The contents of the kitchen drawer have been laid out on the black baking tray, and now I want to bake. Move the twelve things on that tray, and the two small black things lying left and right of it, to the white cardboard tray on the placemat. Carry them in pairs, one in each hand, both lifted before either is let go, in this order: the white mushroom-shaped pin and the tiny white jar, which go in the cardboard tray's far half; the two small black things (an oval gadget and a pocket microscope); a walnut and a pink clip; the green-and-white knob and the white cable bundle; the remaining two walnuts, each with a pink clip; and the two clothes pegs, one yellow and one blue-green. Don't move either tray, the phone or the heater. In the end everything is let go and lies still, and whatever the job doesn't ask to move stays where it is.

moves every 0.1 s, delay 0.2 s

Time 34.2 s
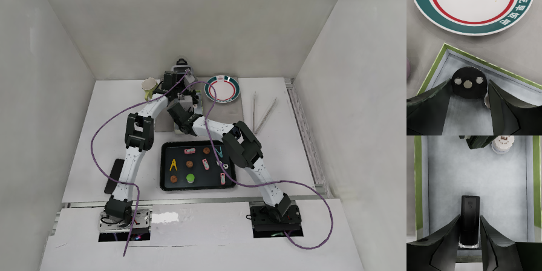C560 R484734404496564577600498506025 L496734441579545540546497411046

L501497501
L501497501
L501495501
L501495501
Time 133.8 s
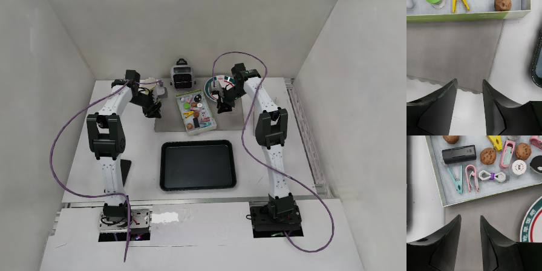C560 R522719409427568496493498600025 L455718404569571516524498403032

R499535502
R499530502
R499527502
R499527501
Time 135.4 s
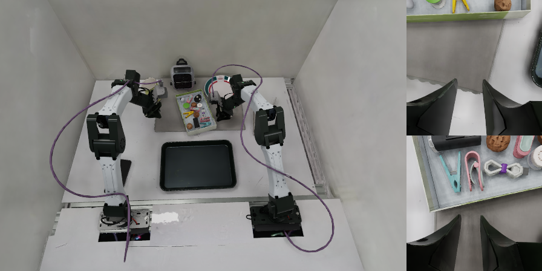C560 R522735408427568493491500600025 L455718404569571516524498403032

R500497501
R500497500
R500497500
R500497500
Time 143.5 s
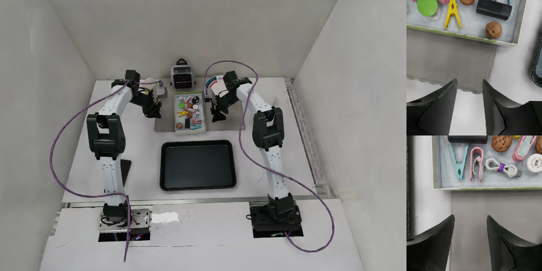C560 R515725404429570493492502600044 L455718404569571516524498403032

R501480499502499503500
R501480500502499503500
R500479501503499503500
R500480502503499503500
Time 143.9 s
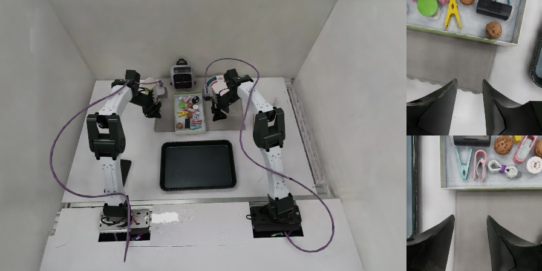C560 R516722403429570492492503600044 L455718404569571516524498403032

R499484501503499503500
R498489500
R499495500
hold
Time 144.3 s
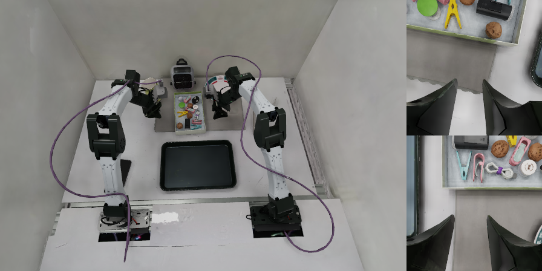C560 R516718403427568493491500600044 L455718404569571516524498403032

R500504500
R500504500
R500504501
R500504500
R500504500
R500504500
R500504500
R500504500
R500504499
R500504500
R500504500
R500504500
R500503500
R500504500
R500503500
R500503500
R500503500
R500503500
R500503500
hold
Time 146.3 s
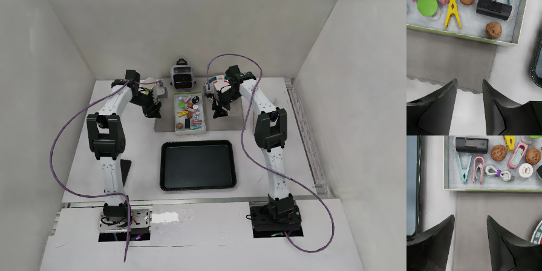C560 R516717403427568493491500600044 L455718404569571516524498403032

hold
hold
hold
hold
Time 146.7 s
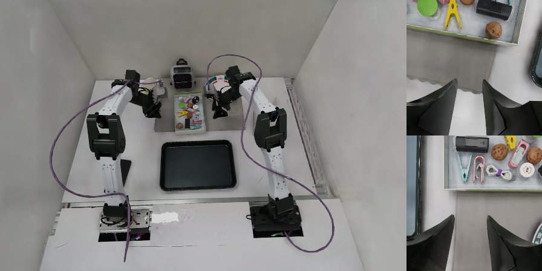C560 R516717403427568493491500600044 L455718404569571516524498403032

done
